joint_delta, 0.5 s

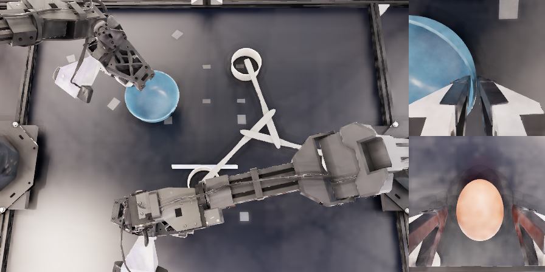R joints 11 52 -41 0 80 -71, -111 94 26, 0 -1 -100, 12 99 -1, 59. L joints 36 7 27 -9 53 169, 183 159 62, -8 -12 -99, 61 78 -14, 5. Camera -156 -9 810, 28 1 -96, 0 -100 -1

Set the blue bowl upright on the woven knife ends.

R500500500500500500501 L415534273518666381495
